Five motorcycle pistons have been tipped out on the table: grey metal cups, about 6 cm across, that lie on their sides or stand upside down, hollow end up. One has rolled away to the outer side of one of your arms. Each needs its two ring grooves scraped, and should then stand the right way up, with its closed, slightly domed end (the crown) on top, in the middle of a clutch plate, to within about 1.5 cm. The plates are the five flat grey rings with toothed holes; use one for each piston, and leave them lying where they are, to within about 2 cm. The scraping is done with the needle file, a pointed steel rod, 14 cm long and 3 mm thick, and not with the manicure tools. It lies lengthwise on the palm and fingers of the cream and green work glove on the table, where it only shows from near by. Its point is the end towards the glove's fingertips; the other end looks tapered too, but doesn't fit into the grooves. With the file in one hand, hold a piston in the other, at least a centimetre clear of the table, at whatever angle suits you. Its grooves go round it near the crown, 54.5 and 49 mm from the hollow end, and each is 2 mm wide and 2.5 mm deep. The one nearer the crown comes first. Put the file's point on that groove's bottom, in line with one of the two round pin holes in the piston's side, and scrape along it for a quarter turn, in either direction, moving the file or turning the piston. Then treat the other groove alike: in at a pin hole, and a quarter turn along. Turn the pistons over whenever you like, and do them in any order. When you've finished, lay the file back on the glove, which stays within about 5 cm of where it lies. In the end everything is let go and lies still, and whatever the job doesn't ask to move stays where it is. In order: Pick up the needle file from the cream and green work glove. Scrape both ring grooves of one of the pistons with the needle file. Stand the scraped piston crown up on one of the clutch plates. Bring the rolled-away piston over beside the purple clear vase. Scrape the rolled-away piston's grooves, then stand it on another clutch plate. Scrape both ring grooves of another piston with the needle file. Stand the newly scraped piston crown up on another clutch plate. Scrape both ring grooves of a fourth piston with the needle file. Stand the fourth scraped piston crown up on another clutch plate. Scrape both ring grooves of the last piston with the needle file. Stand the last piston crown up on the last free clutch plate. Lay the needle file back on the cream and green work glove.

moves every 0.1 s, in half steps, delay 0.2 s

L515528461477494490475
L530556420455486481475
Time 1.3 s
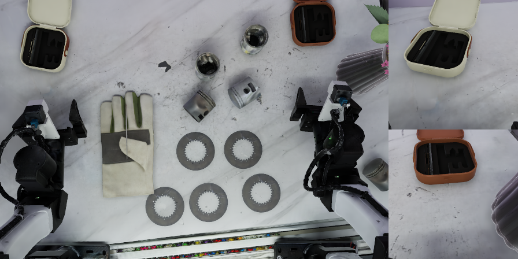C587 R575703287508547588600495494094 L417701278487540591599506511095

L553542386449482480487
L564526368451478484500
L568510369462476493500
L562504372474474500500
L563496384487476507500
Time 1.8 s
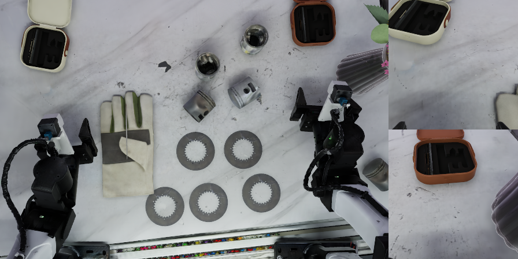C587 R575703287508547588600495494094 L433699262493556583599497511071

L568478399505480508500
L566468419515488507500
L559466432522492506500
L540476455520494506500
L530480470516498505500
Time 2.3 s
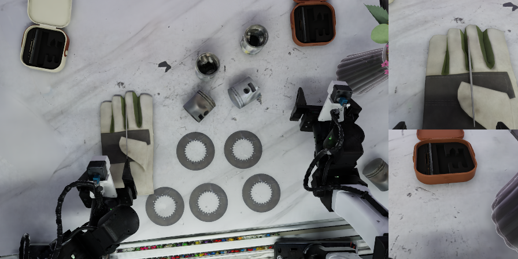C587 R575703287508547588600495494094 L456698241498558582600500502071

L509480489512494503500
L500478500510492501500
L494478506508492501500
L494482506508494501500
L496484506506494500500
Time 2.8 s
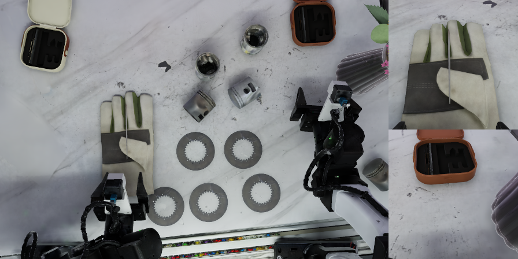C587 R575703287508547588600495494094 L460698237498555584600502502071

L496484506506494500500
L498484504506496500500
L498490502
L498496502
hold
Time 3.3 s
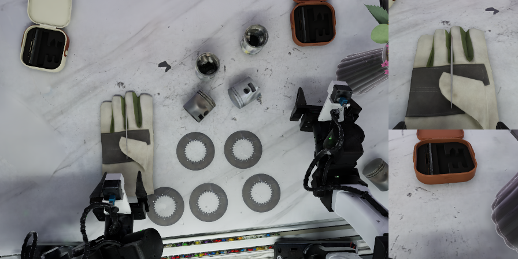C587 R575703287508547588600495494094 L460696237496552585600502504071

hold
hold
L520496528502508496460
L538494557505516490460
L537502591507518490465
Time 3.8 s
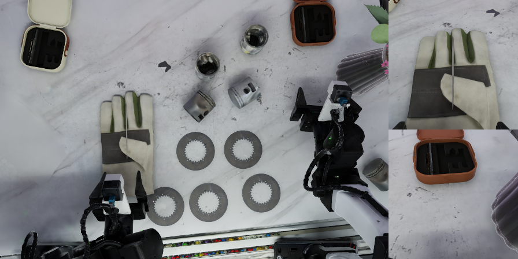C587 R575703287508547588600495494094 L460695238496551586600502504052

L532516607507520492485
L522532610506520496492
L520536610506518496500
L517538592504516494500
L516536577504514494500
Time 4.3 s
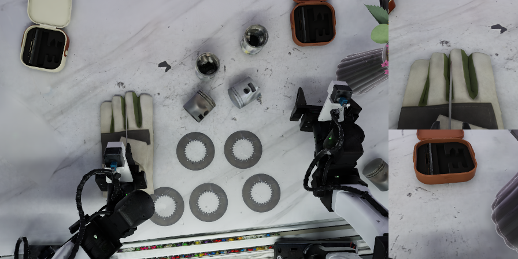C587 R575703287508547588600495494094 L459702258494552585600502505017

L520524556505512492500
L517520541502508494500
L516508523502508494500
L515498515504508494500
L513494509505508492500
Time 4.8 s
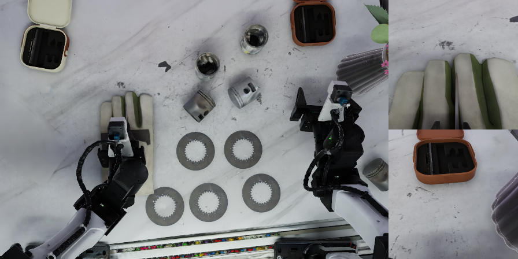C587 R575703287508547588600495494094 L457710267493554584600505505017

L512496507502508494500
L510500505502506494500
L510500505500506496500
L508502503500506496500
L504504500
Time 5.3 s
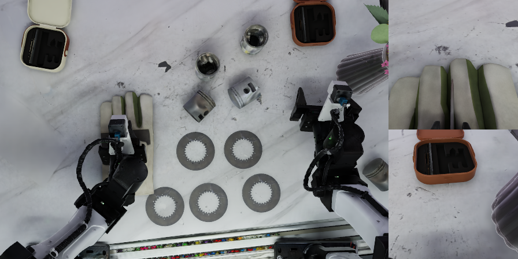C587 R575703287508547588600495494094 L459709268496552585600502503017

L502504500
L500504498
L498504496
L496504496
L496504496
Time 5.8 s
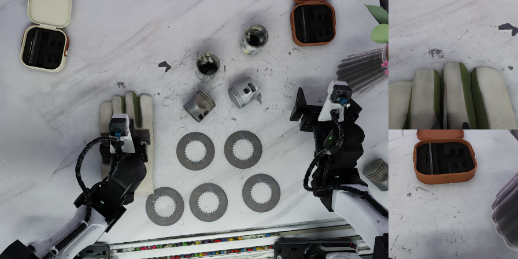C587 R575703287508547588600495494094 L460709268499552585600501501017

L496504496
L498504498
L498502498
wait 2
L494504498
L490508495
L490508495
L494508496
L500508496
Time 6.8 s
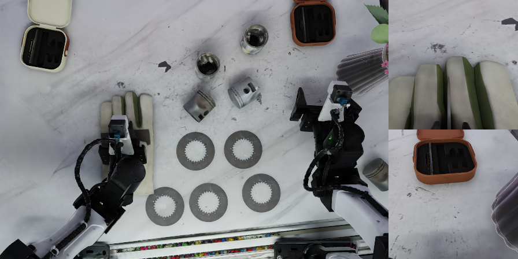C587 R575703287508547588600495494094 L458711267498554584600502501017

L502510496
L503512492
L501516490
L499520488
L497524484
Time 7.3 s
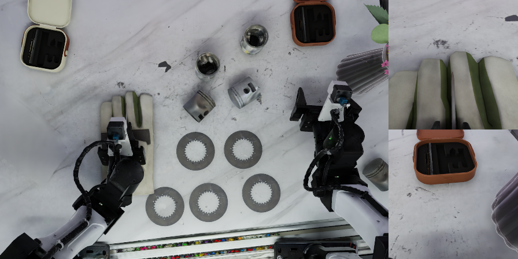C587 R575703287508547588600495494094 L458712267498552586600500502017

L500500500500500500500
L500500500500500500500
hold
L504502498
L502502498498502500484
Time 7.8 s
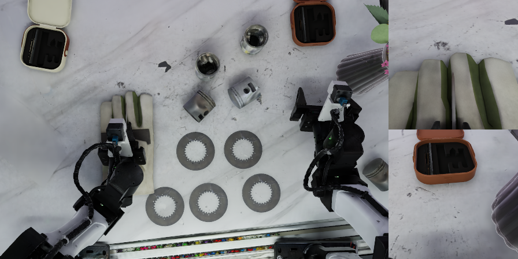C587 R575703287508547588600495494094 L458712267498550587600500502017

L502502498498502500484
L502504496
L502506496
L502504496
hold
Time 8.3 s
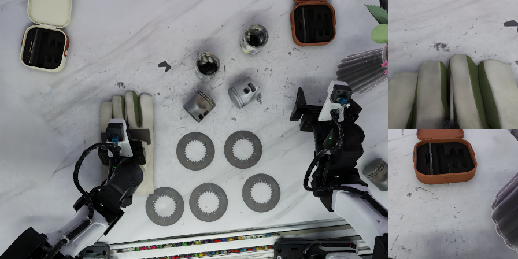C587 R575703287508547588600495494094 L458712267498549587600499502002

hold
hold
hold
hold
L496496496496500504499
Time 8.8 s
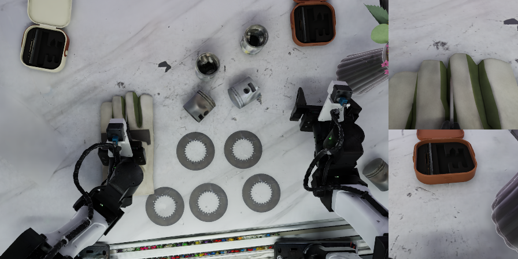C587 R575703287508547588600495494094 L458712267499550587600500502002

L495492492492500505499
L496478494494500506499
L500464500
L507456509504500496499
L511452517511498493499
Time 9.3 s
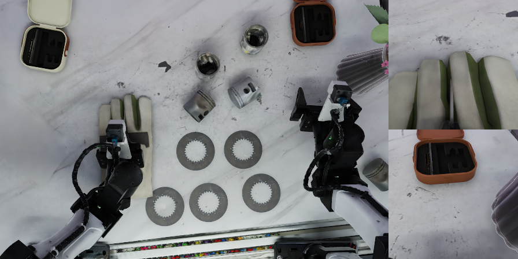C587 R575703287508547588600495494094 L457711264498555584600503501002

L511462519511498493499
L509470519511498493499
L511470519511498493499
L511468519513498493499
L511468519513498493499
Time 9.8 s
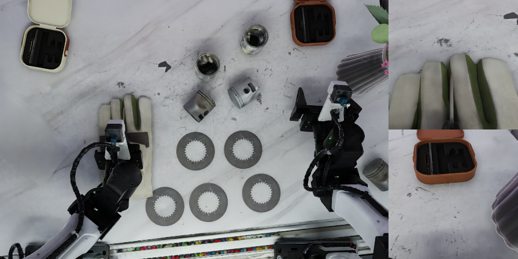C587 R575703287508547588600495494094 L457709264498555583600503500002

L510466521513496493499
L509468519513496493499
L505474514510496495499
L499486508508498497499
L498492504
